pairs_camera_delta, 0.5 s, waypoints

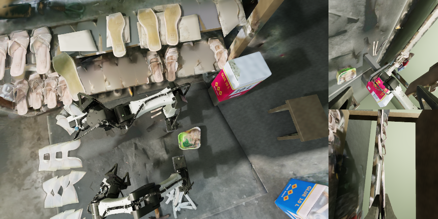R -354 -59 697, -73 -65 21, -8 -23 -97, 6. L -242 342 926, 11 -64 76, -51 -69 -51, 94. Camera 1294, 0 -24 -97

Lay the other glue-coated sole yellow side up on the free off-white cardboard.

R: position x=-48 y=-150 z=+25 rotation rx=-2.2 ry=+0.5 rz=+20.4 grip=-6 | L: position x=+1 y=-1 z=-1 rotation rx=+0.3 ry=+0.1 rz=-0.1 grip=+1
